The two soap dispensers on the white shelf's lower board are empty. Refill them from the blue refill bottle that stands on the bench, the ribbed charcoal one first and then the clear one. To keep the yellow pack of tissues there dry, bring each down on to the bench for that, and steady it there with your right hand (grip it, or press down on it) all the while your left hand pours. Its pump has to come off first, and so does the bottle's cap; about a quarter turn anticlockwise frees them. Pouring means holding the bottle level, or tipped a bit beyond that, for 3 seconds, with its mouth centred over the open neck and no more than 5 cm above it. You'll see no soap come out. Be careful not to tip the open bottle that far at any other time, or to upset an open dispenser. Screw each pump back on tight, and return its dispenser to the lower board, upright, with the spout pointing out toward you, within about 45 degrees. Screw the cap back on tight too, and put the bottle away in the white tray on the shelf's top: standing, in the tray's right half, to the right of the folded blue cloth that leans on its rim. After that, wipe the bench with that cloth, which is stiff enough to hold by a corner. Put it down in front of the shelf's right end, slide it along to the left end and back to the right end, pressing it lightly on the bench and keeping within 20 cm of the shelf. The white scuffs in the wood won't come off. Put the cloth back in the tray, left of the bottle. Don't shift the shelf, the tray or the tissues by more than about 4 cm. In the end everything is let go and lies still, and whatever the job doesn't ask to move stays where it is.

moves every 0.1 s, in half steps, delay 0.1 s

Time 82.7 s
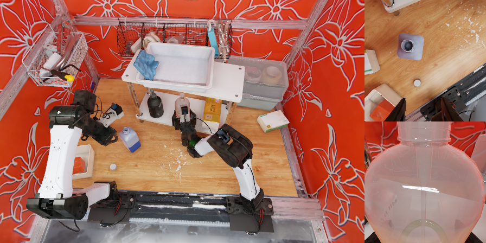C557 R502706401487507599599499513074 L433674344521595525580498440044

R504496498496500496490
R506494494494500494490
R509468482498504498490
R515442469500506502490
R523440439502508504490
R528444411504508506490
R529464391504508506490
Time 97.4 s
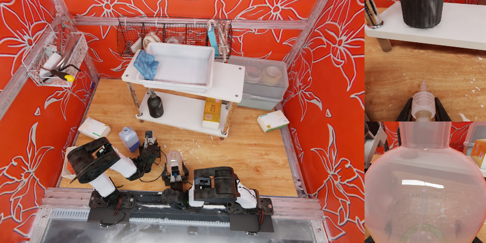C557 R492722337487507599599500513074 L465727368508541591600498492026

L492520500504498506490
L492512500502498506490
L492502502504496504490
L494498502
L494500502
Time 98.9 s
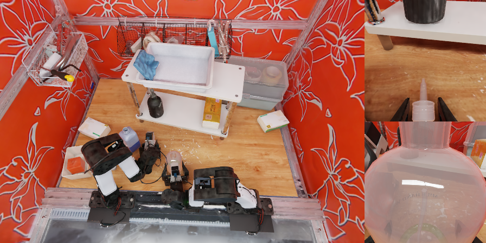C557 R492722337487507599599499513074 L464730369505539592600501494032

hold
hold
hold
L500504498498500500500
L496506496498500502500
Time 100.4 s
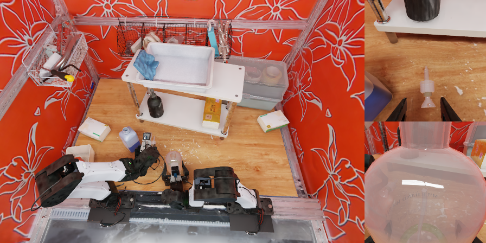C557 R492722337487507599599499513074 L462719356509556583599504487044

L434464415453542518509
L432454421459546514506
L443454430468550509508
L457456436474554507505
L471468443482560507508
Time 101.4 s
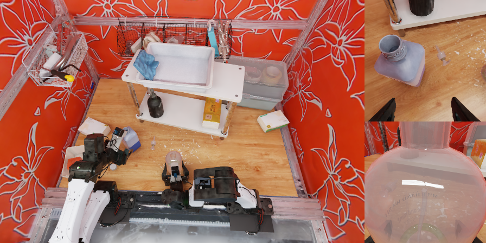C557 R492722337487507599599499513074 L436701345534569564588501452073

L475470513530560495514
L473466529540558492510
L481482533531548481512
L485496533519536473507
L503492520513524479500
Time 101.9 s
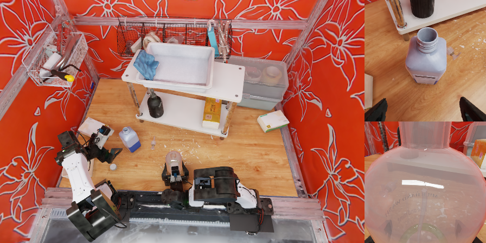C557 R492722337487507599599499513074 L425702350549563561578500437092

L510478510515516487500
L514466503518510493500
L514468501514506493500
L514474501508504490500
L512474501506502490500
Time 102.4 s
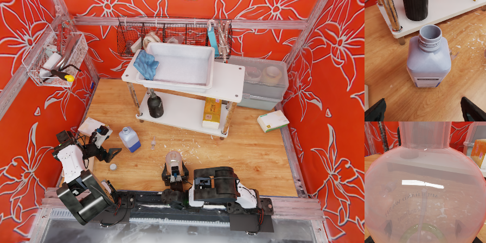C557 R492722337487507599599499513074 L424704352557559558572500430093

L512478499504502490500
L508486498502500494500
L506494496
L502498498
L500502498
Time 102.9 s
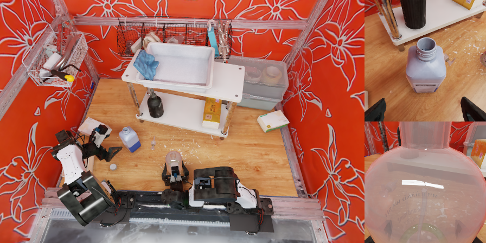C557 R492722337487507599599499513074 L426701353559555559571499430093

hold
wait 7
L497500520506496498500
L496496540516492495500
L508502550522494491500
L524508551523496487500
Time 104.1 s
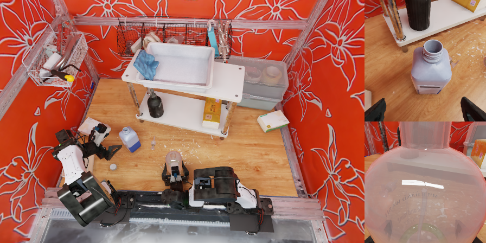C557 R492722337487507599599499513074 L425701356558552563574500432093

L532506551527498485500
L530502553529498487500
L530498555531500487500
L532494553533500487500
L535508532521502487500
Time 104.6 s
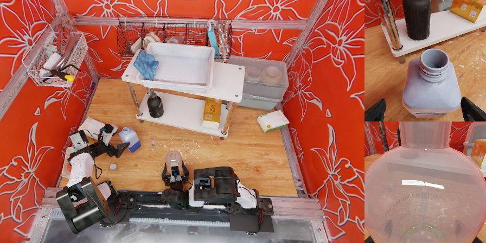C557 R492722337487507599599499513074 L433707361563541566573499432093

L535524514509504488500
L520512509506504494500
L510502508508502498500
L502492508510502502500
L504494506508502502500
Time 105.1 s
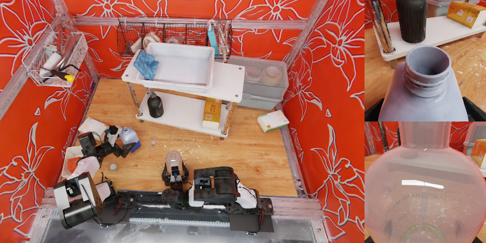C557 R492722337487507599599500513074 L438711363566535566572495431093

L504498502506502502500
L504498502506502502500
hold
hold
hold
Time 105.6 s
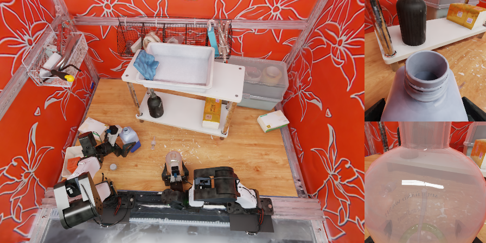C557 R492722337487507599599500513074 L438710364566533567572497430093

hold
L502502500498500500460
L502502498498500500460
L500502498498500500460
L498502500498500500460
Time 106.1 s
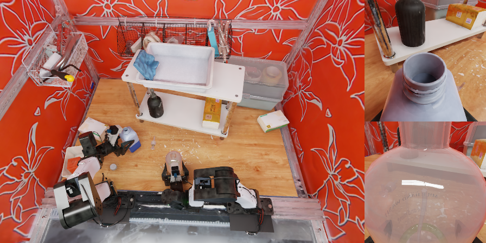C557 R492722337487507599599500513074 L438710364567533567571498430065

L498502500498500500460
L498502500498500500460
L502500492490500496490
L505496484482500495490
L505480482486502505490
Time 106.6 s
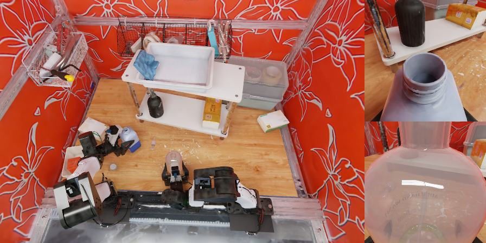C557 R492722337487507599599500513074 L438710363567533566571497430065

L503466482491502514490
L511460481502512538490
L519452481513522558490
L533446481523532573490
L539446478526536581490
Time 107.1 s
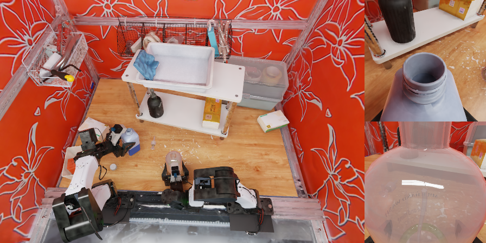C557 R492722337487507599599500513074 L443705358565550558563507423065

L541448478526534579490
L537448482525530577490
L531452487523522571490
L530452491523518567490
L528452493523512563490
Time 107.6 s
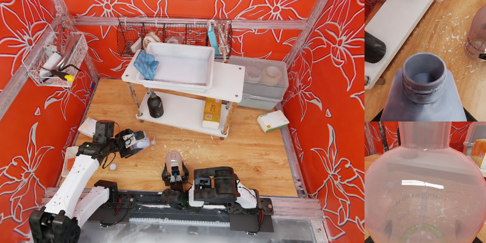C557 R492722337488507599599500513074 L456699350555571544531532410065

L528454497521510561490
L532452495521510561490
L534452495521510563490
L538448498523512559490
L540448504525512557490
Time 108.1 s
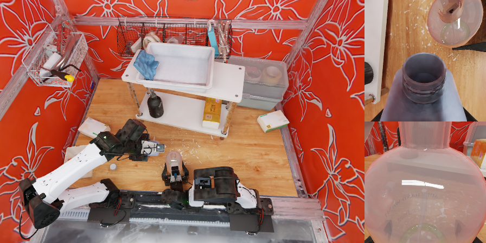C557 R492722337488507599599500513074 L468697341532588535491539408065

L533452517524506539490
L527456523523502525490
L507462528521496511490
L497464528520492503490
L497466526518492499490
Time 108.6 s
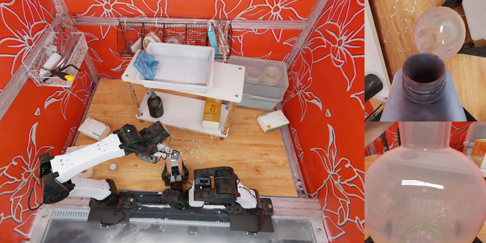C557 R492722337488507599599500513074 L475694339514593535472538412065

L499466524518494497490
L501466524518494495490
L503466524518494495490
L503468522516494495490
L503476518512496495490
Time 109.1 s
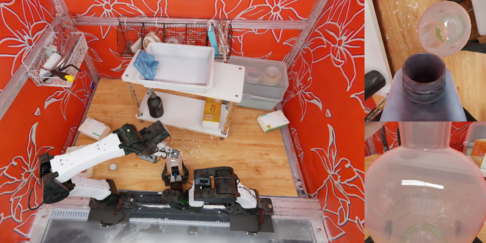C557 R492722337488507599599500512074 L475692341513591539474541413065

L501486512508498496490
L500492506
L500496502
L502498502
hold
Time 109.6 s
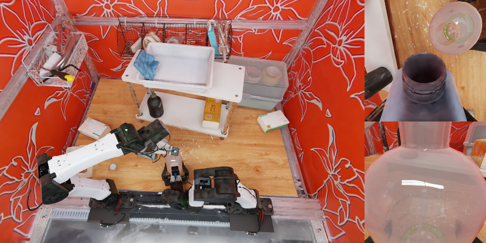C557 R492722337488507599599500512074 L475690342514589542475545414065

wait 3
L500504498
L500504498
L500504498
L500504498
L500504498
L500504498
L500504498
L500504498
L500504498
L488502503505494514490
L478500505511490526490
L482496505518490537490
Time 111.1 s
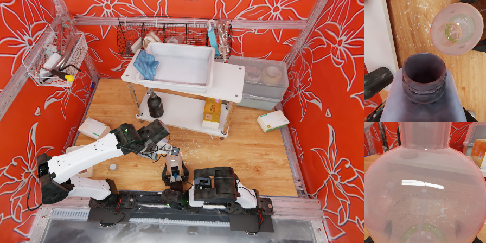C557 R492722337488507599599500512074 L475690342513589543475545414064

L490488502522492543490
L494476504526494543490
L490470506526494545490
L486470509524496541490
L486470509524496539490
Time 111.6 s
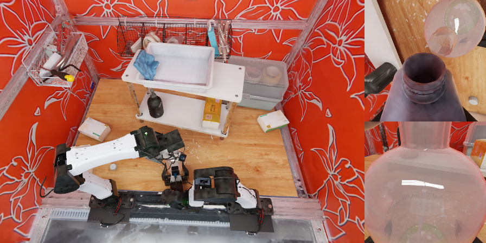C557 R492722337488507599599500512074 L478690341494586551464546419065

L484476509519498529490
L486478507515498523490
L482480507513498517490
L480482507511496516490
L480484507509498514490
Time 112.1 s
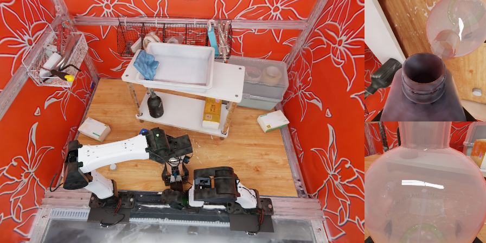C557 R492722337488507599599500512074 L480688341487582556459547422065

L480486509509498514490
L480484509509498514490
L480484509509498514490
L482488507507498512490
L486492505504498510490
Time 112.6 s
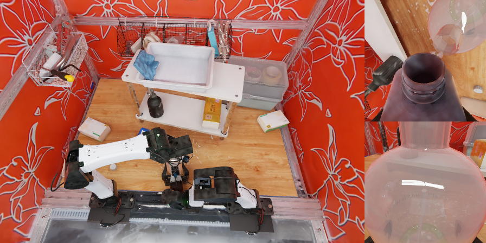C557 R492722337488507599599500512074 L479687342484580558458548423065

L490496500502498506490
L494498500
hold
hold
hold
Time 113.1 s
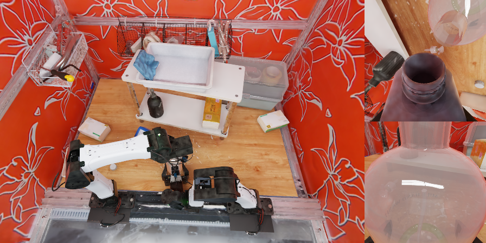C557 R492722337488507599599500512074 L478686342481578559457547423065

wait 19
L516508495493504486490
L532516493485508473490
L532520491478508459490
L528522491474508451490
L526520495473506441490
L534516495473508433490
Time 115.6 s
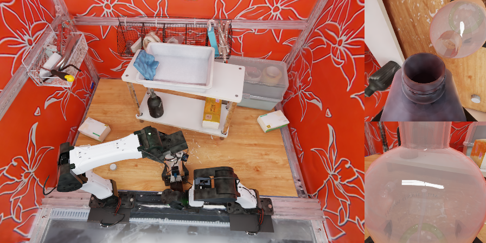C557 R492722337488507599599500512074 L480688341497585553465548420065

L534512497475510425490
L536506500476512417490
L516502509482510415490
L503496516488508414490
L491488524494504416490
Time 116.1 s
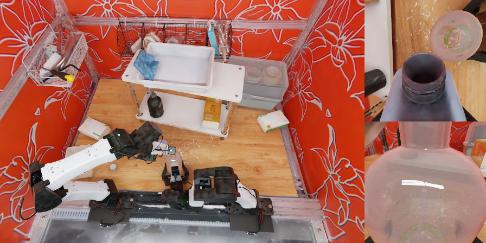C557 R492722337488507599599500512074 L473694342529587541490545411065

L487480533500502418490
L492472536504502420490
L496466540509502422490
L496462542510502419490
L492456546514500419490
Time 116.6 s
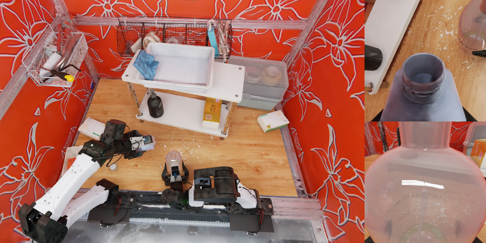C557 R492722337488507599599500512074 L458698349550573545525538411065

L482456553516494417490
L474454557516488415490
L463464558514482417490
L455472558513480421490
L464484546515486435490
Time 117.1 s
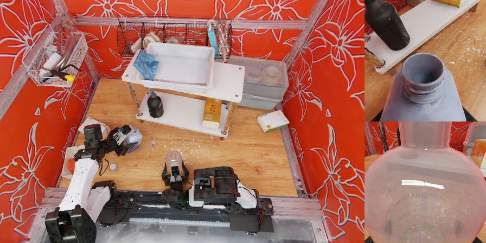C557 R492722337488507599599500512074 L444702359560552561563517424064

L474492535516494447490
L495492520520504463490
L509484514525512475490
L518490503521516481490
L522502495513516483490
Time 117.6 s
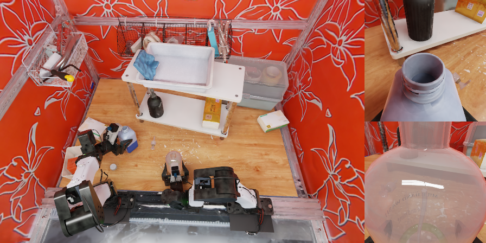C557 R492722337488507599599500512074 L436709364560541569576499435064

L522502491509516486490
L520500489505514488490
L519500487504514490490
L517500487504512490490
L517500487504512490490
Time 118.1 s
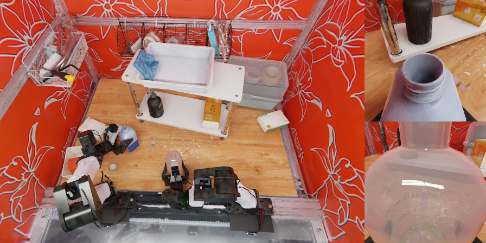C557 R492722337488506599599500512074 L436709365562537569575499434064

L517500487504512490490
L517500487504512490490
L515500487502510492490
L514498489500508494490
L512498491500506494490
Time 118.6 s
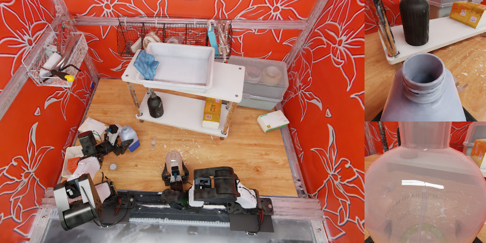C557 R492722337488506599599500512074 L437710365564535568573499432064

L510498494500506496490
L508498494500504496490
L504498496
hold
hold
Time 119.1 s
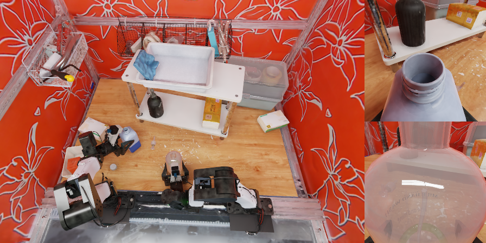C557 R492722337488506599599500512074 L438710364566533567571498430064

hold
L500498502500500500530
L500498502500500500530
L498498502500500500526
L496500504
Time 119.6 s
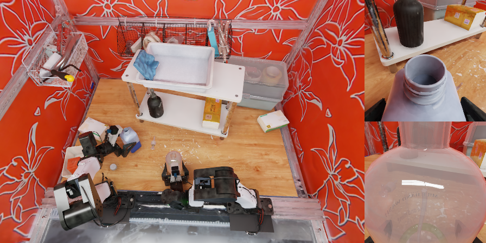C557 R492722337488506599599500512074 L439709363568533566570497429093

L496500504
L496500504
L499514478486502505500
L502528452474506505500
L491512442472508511500
L481492441477508517500
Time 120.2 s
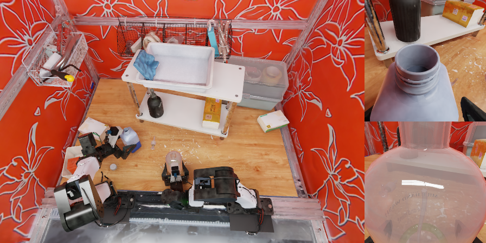C557 R492722337488506599599500512074 L438711359568539562570491429093

L468474445477504521500
L462470446475500521500
L458480454467480519500
L458488462461462518500
L478502461463448518490
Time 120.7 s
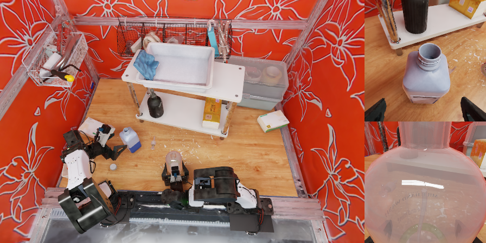C557 R492722337488506599599500512074 L429703354557553563576494436093

L490508464467438515490
L507514470475438513488
L509526476478438509493
L504526490486440507491
L496516504494440506495
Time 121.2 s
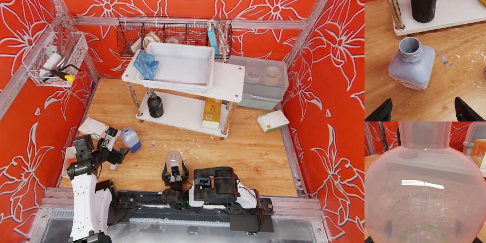C557 R492722337488506599599500512074 L436702347539563567588497452076

L495506516504442504493
L495498526512444499495
L504492538520446495493
L512484548528448489500
L525480559535446482493
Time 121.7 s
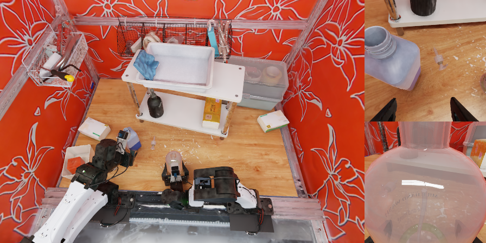C557 R492722337488506599599499512074 L445705345529565570593497465065

L533482567539444476495
L545498564537446476491
L555506562535448476493
L552516552529456485491
L548522542526462491494
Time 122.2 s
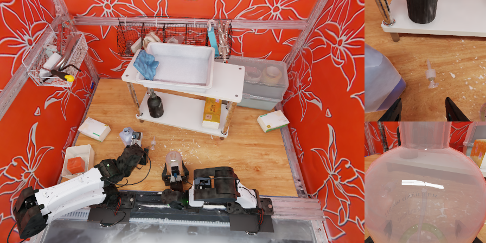C557 R492722337488506599599499512074 L458713352518558579598497480052

L531512533522470495495
L519506523518478499500
L507482522520482495500
L503472520518486493500
L499466518518488493500
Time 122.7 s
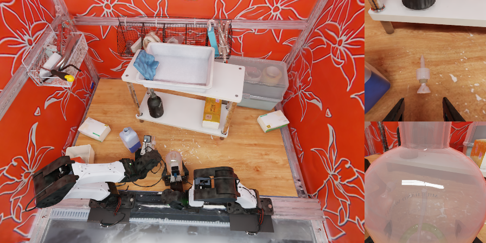C557 R492722337488506599599499512074 L464722354508557582599502489047

L497470516516490495500
L497472514514490497500
L495474514512490499500
L494478510510492500500
L496486508508494500500
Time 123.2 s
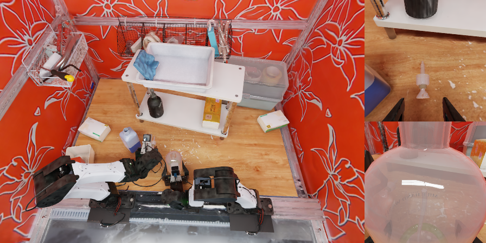C557 R492722337488506599599499512074 L464720355507554584600500492047

L496494504
hold
hold
L500504498
L500504498
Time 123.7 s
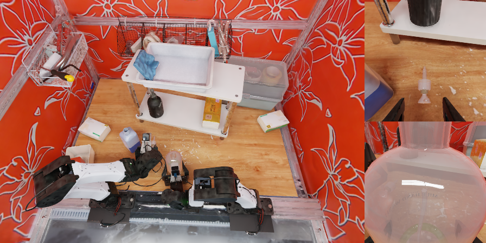C557 R492722337488506599599499512074 L464718356505551586600500494047

L500504498
L498504498
L500504498
L500504498
L498504498
hold
L500504498
L500504498
L500504498
L500504498
hold
L498504498
L513494511506504494500
L529484523515506485500
L527496531517506485500
L524506535518506489500
L514514535518504491500
L514512535518504493500
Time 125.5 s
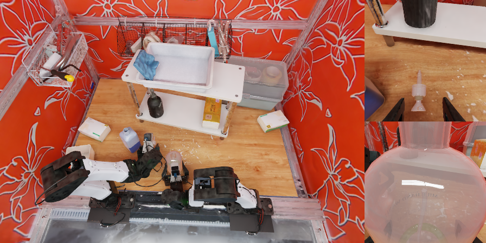C557 R492722337488506599599499512074 L466721359508546588600498492047

L516506535520504491500
L516498537520504489500
L516496535520504489500
L513496533520504489500
L505510526512502495500
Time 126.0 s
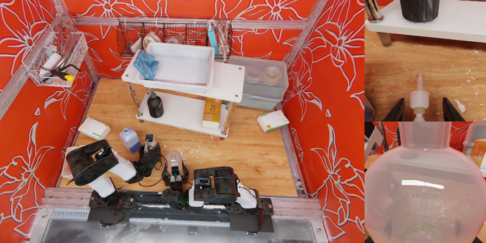C557 R492722337488506599599499512074 L466728364508541591600499492047

L497524518504500502500
L499512512
L500502508
L504492508506502498500
L502492506
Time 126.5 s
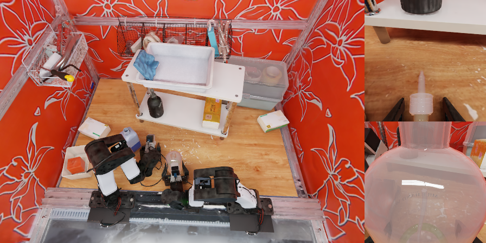C557 R492722337488506599599499512074 L465732366507540591600500492047

L500496506
L500496504
L500498504
hold
hold
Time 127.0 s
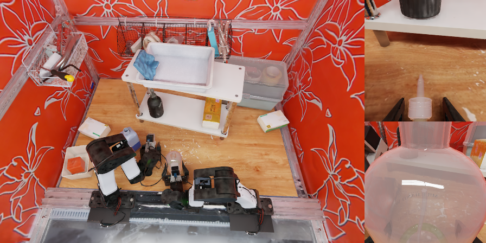C557 R492722337488506599599499512074 L466731367507538592600500492047

hold
hold
L500502498498500500460
L500502498498500500460
L498500498498500500474
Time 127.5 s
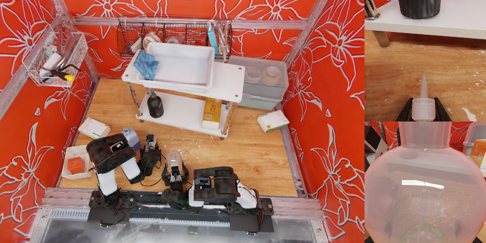C557 R492722337488506599599499512074 L466731367508538592600500492026

L500500500498500500475
L500500500498500500475
L500500500498500500475
L483518487487496513490
L465536476473492523490
